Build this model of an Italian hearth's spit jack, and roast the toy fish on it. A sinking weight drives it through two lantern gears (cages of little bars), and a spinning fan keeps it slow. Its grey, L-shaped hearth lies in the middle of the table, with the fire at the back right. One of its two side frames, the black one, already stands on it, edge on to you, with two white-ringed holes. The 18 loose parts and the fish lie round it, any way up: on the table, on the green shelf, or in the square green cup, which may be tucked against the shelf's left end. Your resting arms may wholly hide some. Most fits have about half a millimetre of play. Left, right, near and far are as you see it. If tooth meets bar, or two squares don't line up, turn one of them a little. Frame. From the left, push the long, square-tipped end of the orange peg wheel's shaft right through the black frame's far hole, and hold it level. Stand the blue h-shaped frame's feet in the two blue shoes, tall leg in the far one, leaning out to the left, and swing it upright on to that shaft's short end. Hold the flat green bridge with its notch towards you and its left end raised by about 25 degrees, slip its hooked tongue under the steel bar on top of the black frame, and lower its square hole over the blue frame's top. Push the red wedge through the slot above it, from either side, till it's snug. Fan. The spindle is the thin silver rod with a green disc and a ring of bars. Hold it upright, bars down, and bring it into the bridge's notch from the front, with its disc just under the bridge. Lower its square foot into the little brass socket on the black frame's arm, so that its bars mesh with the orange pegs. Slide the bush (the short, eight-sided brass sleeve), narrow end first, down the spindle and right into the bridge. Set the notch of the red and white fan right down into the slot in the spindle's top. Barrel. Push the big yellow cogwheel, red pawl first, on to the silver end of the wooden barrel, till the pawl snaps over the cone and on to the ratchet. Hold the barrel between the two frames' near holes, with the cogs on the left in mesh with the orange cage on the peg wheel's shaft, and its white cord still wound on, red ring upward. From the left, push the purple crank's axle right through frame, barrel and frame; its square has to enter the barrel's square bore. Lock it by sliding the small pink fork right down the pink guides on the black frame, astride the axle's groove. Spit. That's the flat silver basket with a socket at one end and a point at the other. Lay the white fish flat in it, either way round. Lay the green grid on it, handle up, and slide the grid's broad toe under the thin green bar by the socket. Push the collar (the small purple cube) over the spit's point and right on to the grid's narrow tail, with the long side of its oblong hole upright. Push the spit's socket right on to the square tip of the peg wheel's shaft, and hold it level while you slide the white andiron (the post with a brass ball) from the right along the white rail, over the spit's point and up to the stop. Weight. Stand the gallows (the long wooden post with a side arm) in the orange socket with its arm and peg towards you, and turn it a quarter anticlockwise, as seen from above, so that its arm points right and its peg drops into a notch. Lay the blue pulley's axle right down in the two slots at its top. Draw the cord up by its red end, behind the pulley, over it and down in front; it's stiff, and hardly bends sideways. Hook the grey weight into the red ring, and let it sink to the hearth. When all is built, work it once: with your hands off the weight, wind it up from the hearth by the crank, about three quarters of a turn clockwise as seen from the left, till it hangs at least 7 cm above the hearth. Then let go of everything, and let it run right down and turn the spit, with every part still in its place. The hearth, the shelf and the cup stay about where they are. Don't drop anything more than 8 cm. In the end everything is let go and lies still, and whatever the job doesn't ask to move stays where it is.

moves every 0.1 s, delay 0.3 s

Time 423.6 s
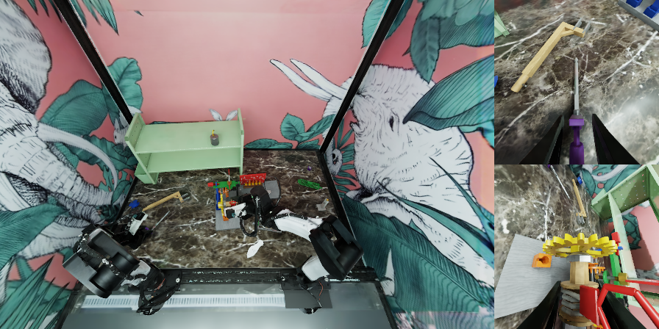C551 R487696350424551541491430570048 L392714325533574559587500451038

L500499500500500500484
L500499500500500500484
L500489500
L499478500
L499467500
L500460500
L503471498
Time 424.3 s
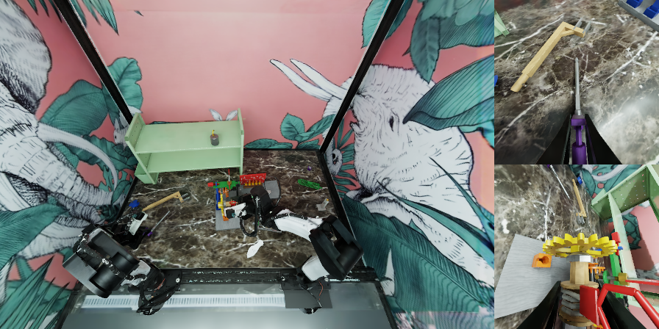C551 R487696350424551541491430570048 L392714325533574558587499451017

L506484497
L506494496499500497490
L504496498
L502496499
L502496500
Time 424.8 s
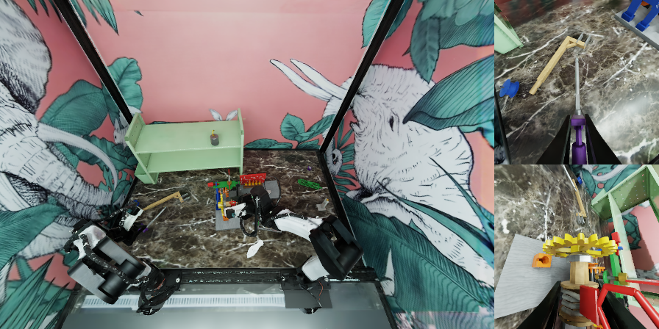C551 R487696350424551541491430570048 L391704326532574559587500451017

L501496500
L500496500
L500497501
L499497501
L499498502
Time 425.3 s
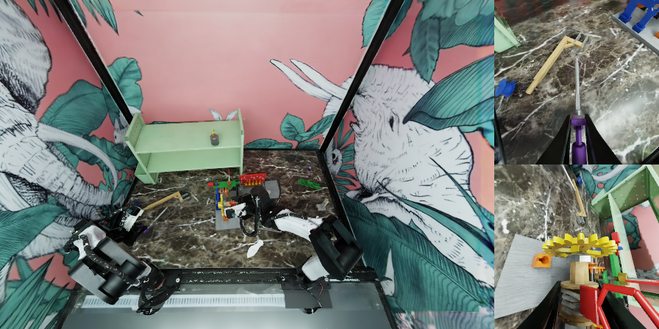C551 R487696350424551541491429570048 L392704325533574558587499451017

L499499501
hold
hold
L506497509501507499490
L513494518501514499490
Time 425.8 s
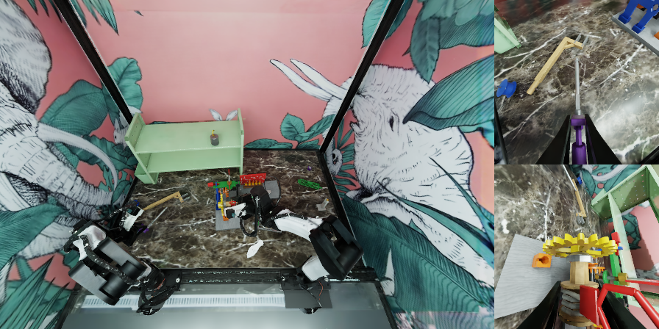C551 R487696350424551541491429570048 L392703325533574558587499451017

L519492523501520499490
L523494522501522498490
L525495519501522497490
L527496517501522497490
L529497516500522497490
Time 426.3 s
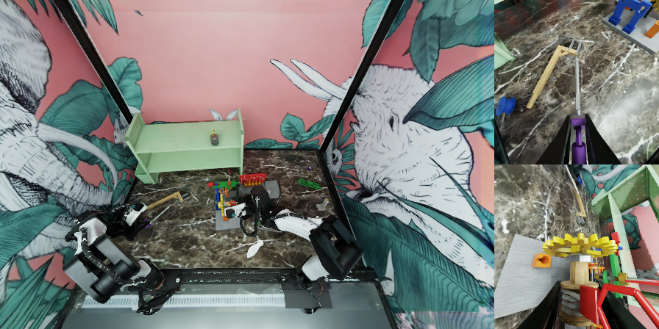C551 R487696350424551541491429570048 L395701331541574554579501439017

L530497514500522497490
L531498513500522497490
L532499512500523497490
L535499512500523497490
L536500512499523497490
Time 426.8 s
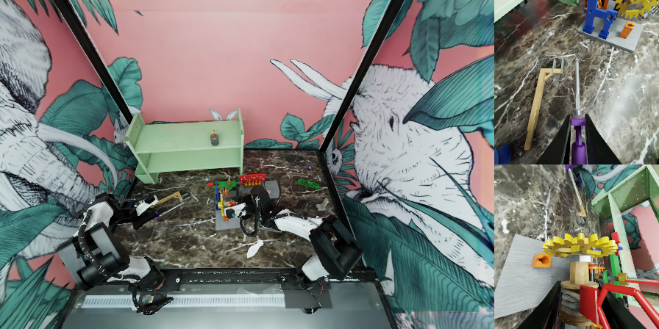C551 R487696350424551541491429570048 L405699339555573540557502418018

L540500512499522497490
L539500511498519497490
L532501508498515497490
L527501507497509497490
L522501506497506497490
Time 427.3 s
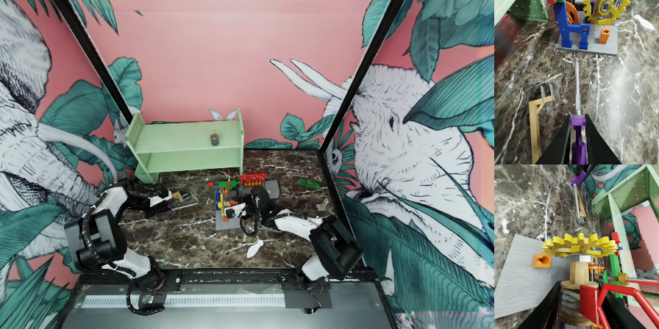C551 R487696350424551541491429570048 L418698346566572522528503404018

L520501505497503498490
L518502506497502498490
L515502506497501498490
L512503507497500498490
L511503507498500498490
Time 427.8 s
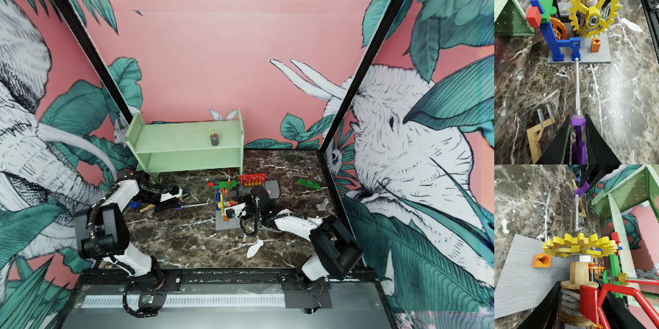C551 R487696350424551541491429570048 L428698349568572512514503401018

L510502506
L511502506498500498490
L510502506
L507503505
L505503503
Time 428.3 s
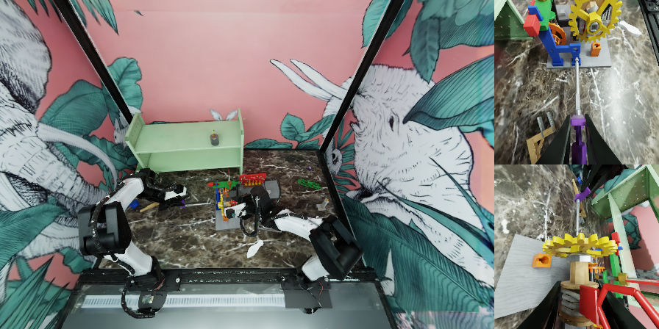C551 R487696350424551541491429570048 L432697350569572510512503401018

L503503503
L503503502
L503503502
L503503502
L502501501
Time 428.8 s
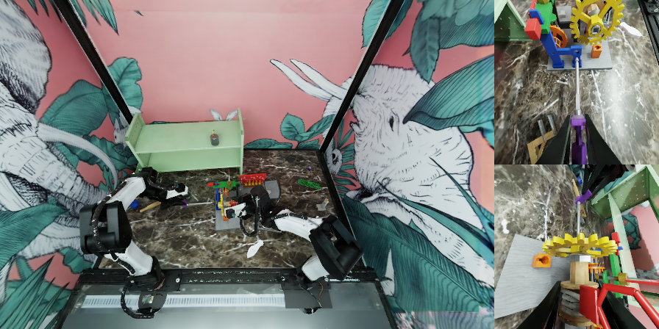C551 R487696350424551541491429570048 L433697351569572510512502401018

hold
hold
hold
R499504503
R499506506
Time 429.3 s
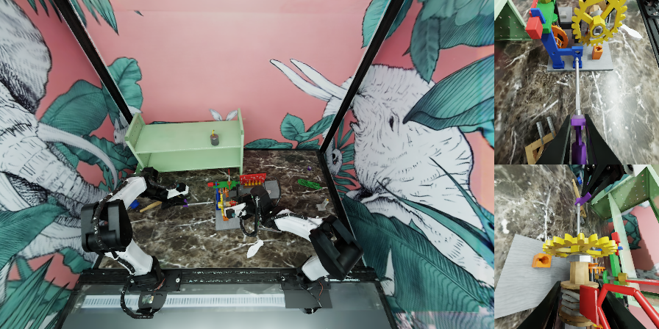C551 R487696350424550541491429570048 L434698352570571509512501401018

R498508507
R499510508
R498509508
R498507509
R497505508
R499503507
R500502506
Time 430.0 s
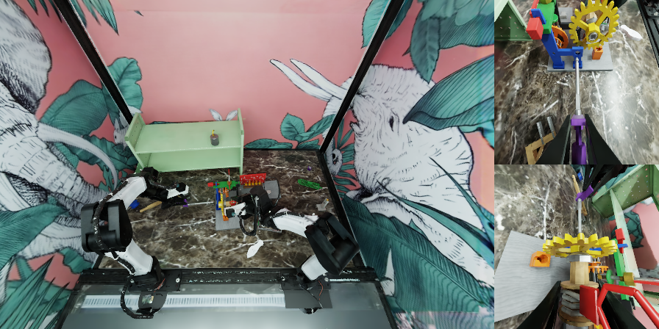C551 R487699352425551542492430571048 L434698352570571509512501401018

R500502506
R500502505
R500501504
R500501504
R500501504
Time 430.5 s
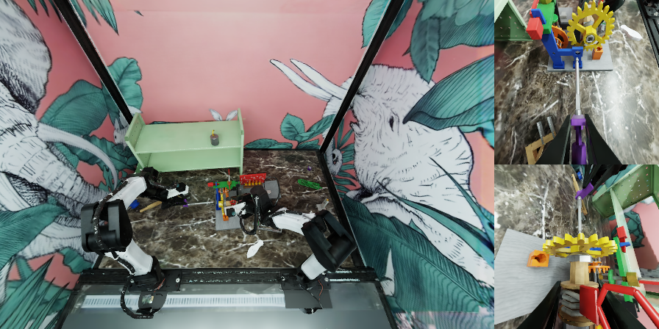C551 R487700353424550541492430571048 L434698352570571509512501401018

R500501504
R500500504
R500499503
R501499502
hold
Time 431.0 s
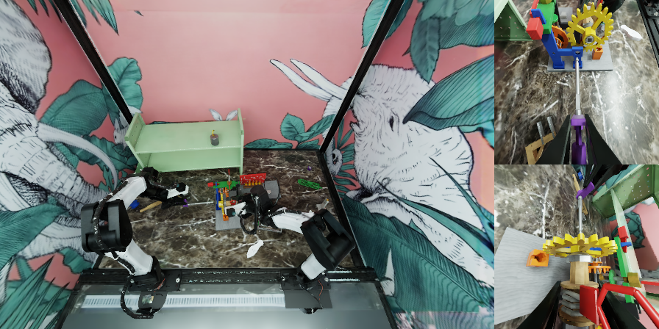C551 R487701353424550541491430570048 L434698352570571509512501401018

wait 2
R501502502
R500504504
R500505505
R501507506
R501508506
R501507505
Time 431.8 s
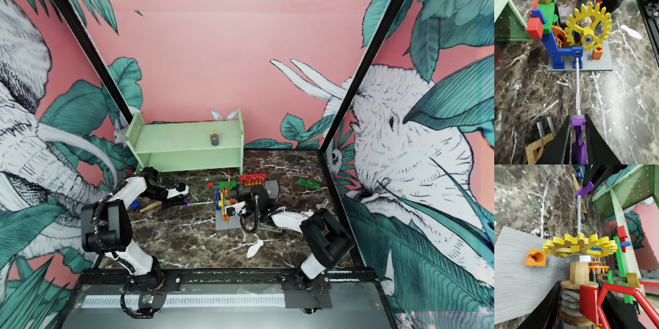C551 R487701355424550541491430570048 L434698352570571509512501401017

R501508505
R501508506
R501509506
R501509506
R501508506
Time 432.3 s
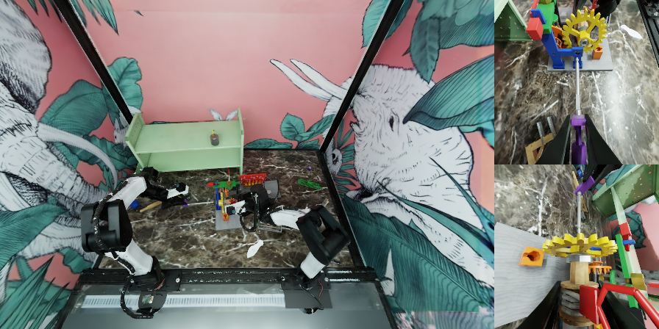C551 R487703356424550541491429570048 L434698352570571509512501401017

R501507506
R501508506
R501508506
R501507506
R501505504
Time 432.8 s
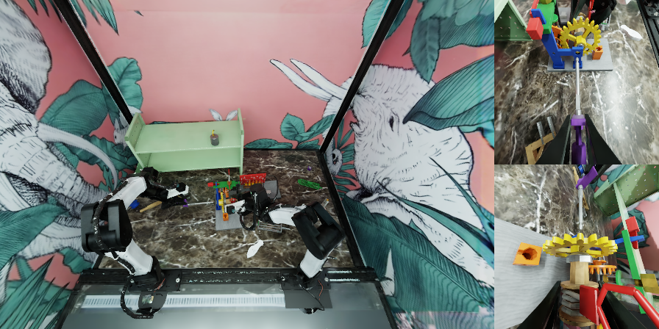C551 R486706358424551540491430571048 L434698352570571509512501401017

R501503502
R501502501
R501502501
R501502502
R501502501
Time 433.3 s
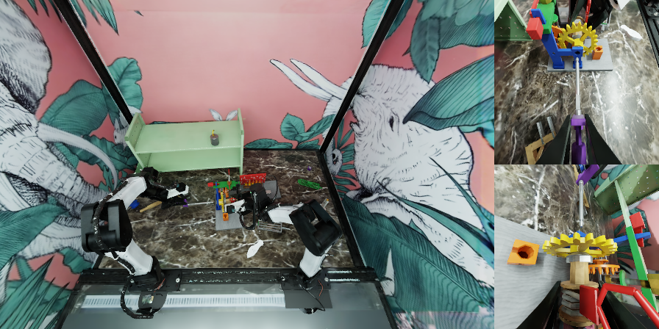C551 R486707360424551540491430571048 L434698352570571509512501401017

hold
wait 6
R501502499
R501502499
R501502499
R501502499
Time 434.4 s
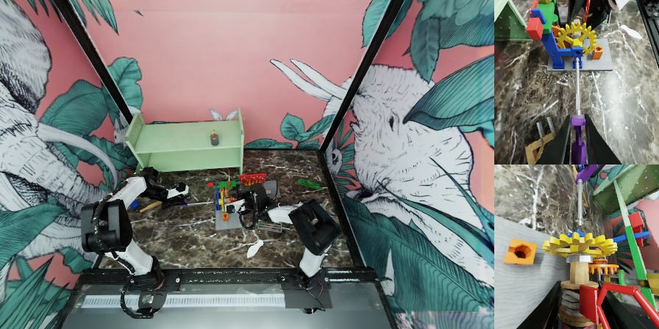C551 R486707360424550541491429570048 L434698352570571509512501401017

R501502499
R501502499
R501502499
R501502499
R500502498 L503501500
R499502497500500500490 L506502500
R499502497 L506502500
R499502497 L508503501
R499502497 L508503501501500501490
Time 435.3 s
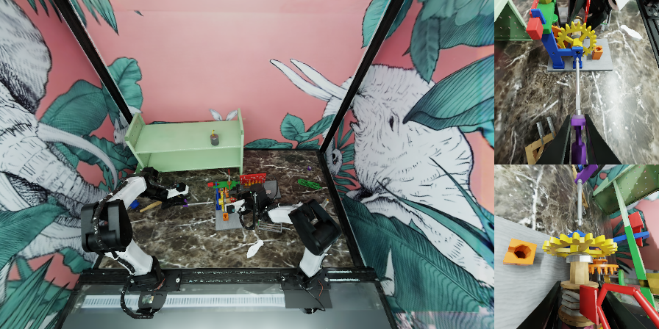C551 R486707360424550542492429570048 L434698352570571509512500401017

R499502497 L507503501
R499502497 L504503500
R499502497 L501503500
R499502498 L500503499
R499501498 L500503499
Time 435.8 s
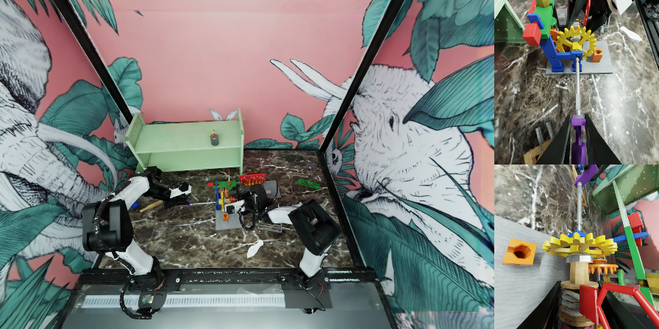C551 R486707360424549542492428569048 L437698352570571508512500401017

R499501498 L500503499
R499501498 L500502499
hold
hold
hold
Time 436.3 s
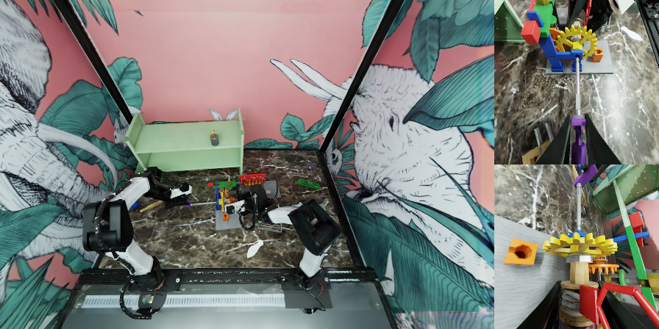C551 R486707360424549542492428569048 L437699352570571508512500401017

hold
hold
hold
hold
hold
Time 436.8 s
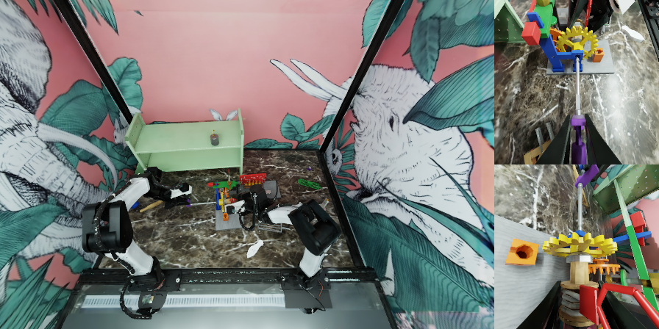C551 R486708360424550542492429570048 L437699352570571509512501401017

L503499500500500499509
L506498500
L507498500500500498500
L508497501501500497500
L508496502501500497500
L508496502501500496500
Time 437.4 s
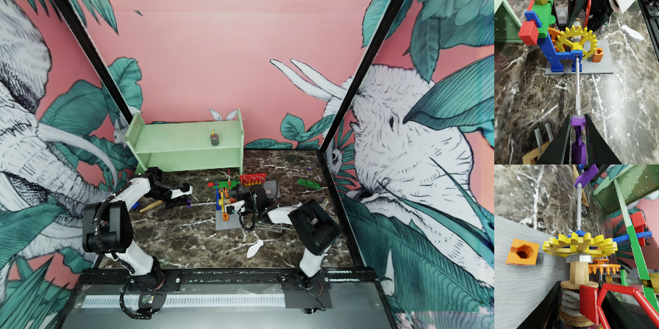C551 R486708360424550542492429570048 L438699352570571509512501401018

L510494502501500496500
L511494502501500495500
L511493502501500495500
L512494501500501495500
L512494501500500495500
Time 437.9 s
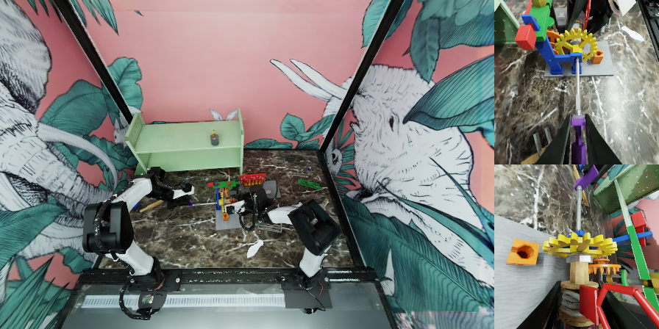C551 R486708359424550542492429570048 L440699352570571509511501401018

L512494501500500495500
L513494501500500495500
L514493501501501495500
R499498501 L512493501501501496500
R500498501 L512494501501501496500
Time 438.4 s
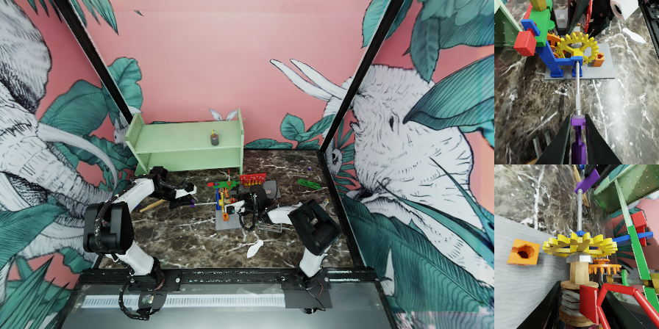C551 R486708359424550541492429570048 L442699353570571509512501401018

R500498502 L513494501501500496500
R500499501 L512494501501500496500
R499498501 L512493501501500496500
R499498501 L512494501500500496500
R500498502 L511494501501500496500
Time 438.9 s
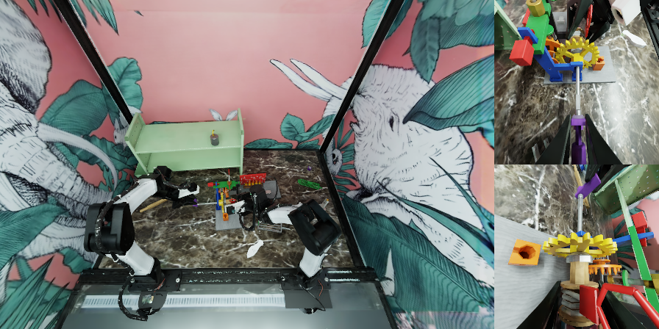C551 R486708359424550541491429570048 L445699353570571509511501401018

R500498502 L512494501501501496500
R500499502 L512494501501501496500
R499499501 L511494501501501496500
R500499501 L512494501501501496500
R500499501 L513494501501501496500
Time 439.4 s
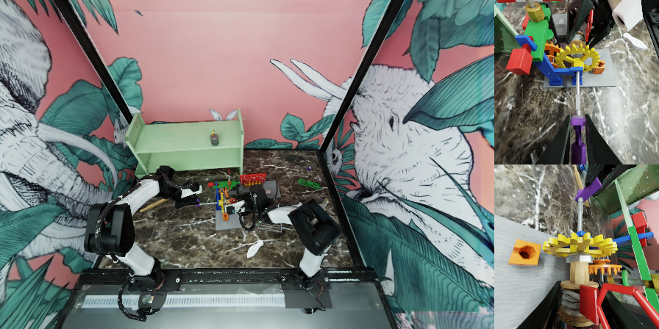C551 R486708359424550541491429570048 L449699353570570509511501401018

R500499501 L513494501501501497500
L514494501501501497500
L515494502502501496500
L516494501502502496500
L519494502502503496500
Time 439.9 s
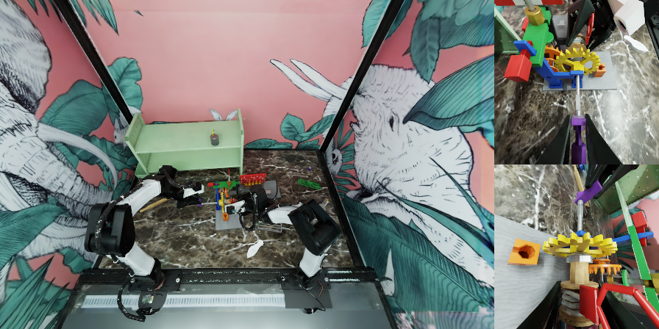C551 R486708359424550541492429570048 L450699353570571509512501401018

L520494502502503496500
L517494503502502495500
L518493503502502495500
L518494502502502495500
L518494502502503495500
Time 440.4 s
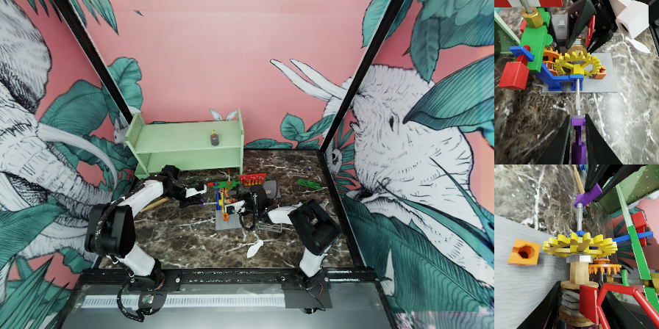C551 R486708359424550541492429570048 L453699353569571509513501401018

L517494502502503495500
L515494502501502495500
L514494501501502496500
L514495501501502496500
L515495501501502496500
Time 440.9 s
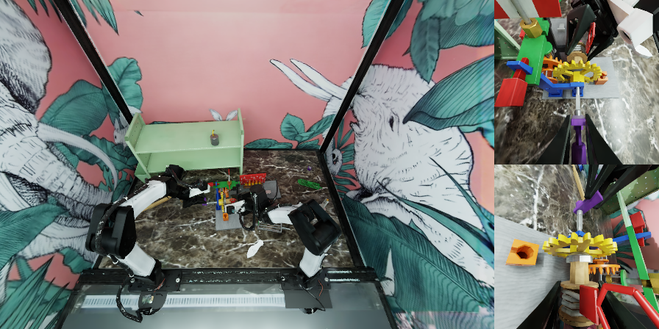C551 R486708360424550542492429570048 L457698354570571510512502401018

L515495501500502496500
L516495501500502496500
L517495501501502496500
L517495501501503496500
L518495501501503496500
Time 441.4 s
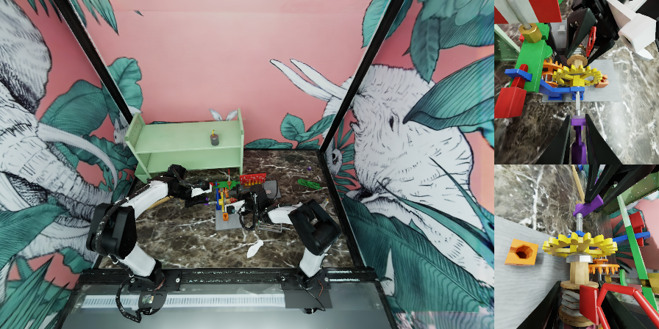C551 R486707360424549542492429570048 L459698354570571510513502401018

L519495501501502495500
L518495501500503495500
L520495501501503495500
L520494501500503495500
L519494501500503495500
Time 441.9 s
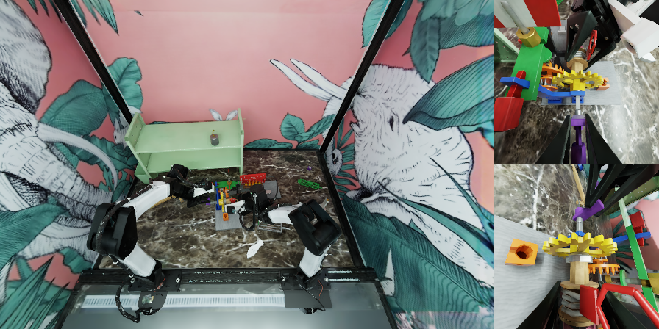C551 R486707360424549542492429570048 L461698355569572511513502401018

L517494501500503494500
L515494501500503494500
L512496501500502495500
L509497502499502496500
L508498502499502496500
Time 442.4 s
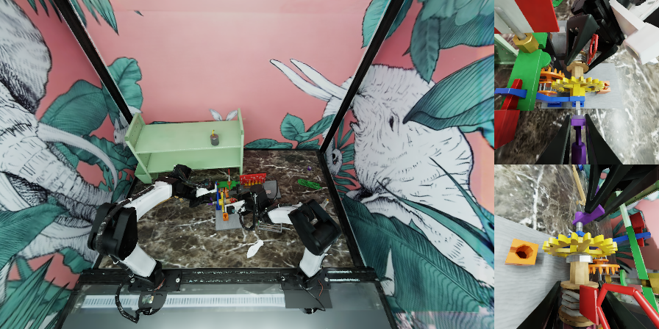C551 R486708360424549542492429570048 L463698355568572511513503401018

L506499502499501497500
L504501502498501498500
L504501502
L504501501
L504501501
L504501502
L504501502
L504501501
L504500502
L503499502
L502499501
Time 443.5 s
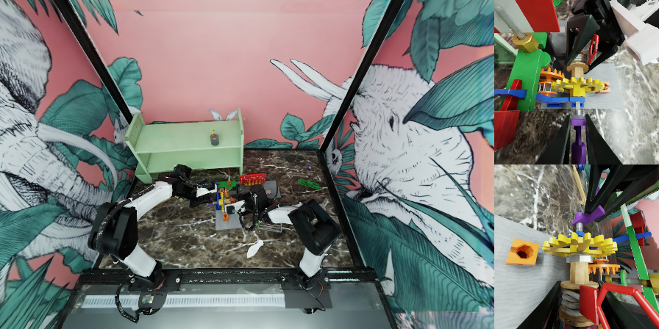C551 R486708360424550542492429570048 L464699355569572511513502401018

L502499501
hold
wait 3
R500499500500500500514
R500499500500500500511
R500499501500500500510
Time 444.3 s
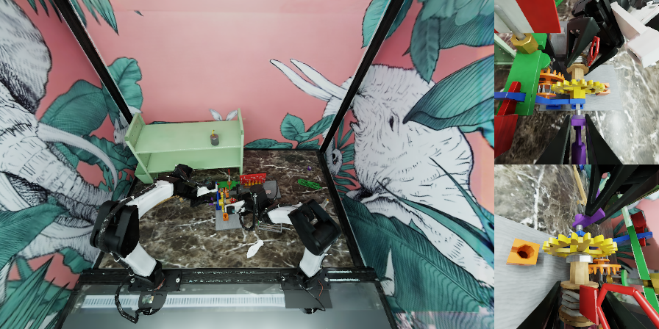C551 R486708359424550542492429570048 L464699355569571509513500401018

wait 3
R504491498501500501500
R509483497502500502500
R512482495502500502500
R514486492
R512491493
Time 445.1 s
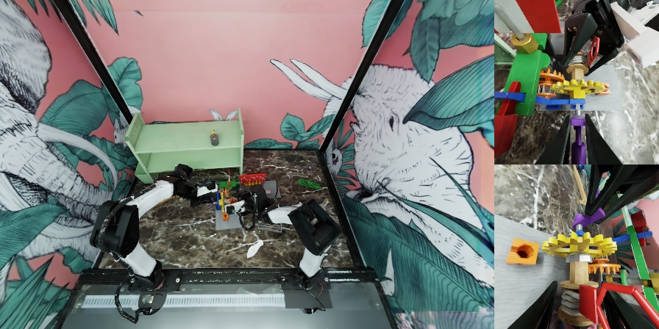C551 R486707360424550542492429570059 L464699355569571509513500401018

R512494494
R511495494
R512496493
R511497492
R509499493
